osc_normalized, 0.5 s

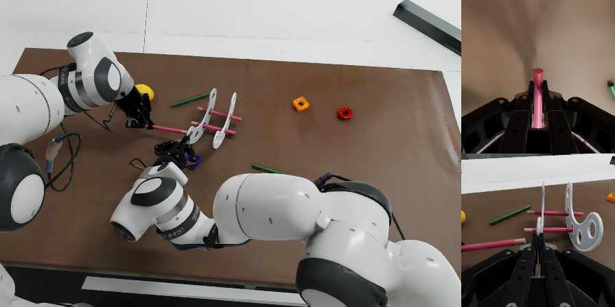R 513 148 95, 91 -25 -31, -27 -96 0, 4. L 590 281 47, -5 -29 -95, 99 -16 0, 11. Camera 14 -5 929, 48 2 -87, 6 -100 1

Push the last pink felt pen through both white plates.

[0.001, 0.000, -0.005, 0.000, 0.000, 0.000, 1.00, 0.016, 0.092, -0.002, 0.000, 0.000, 0.000, 1.00]
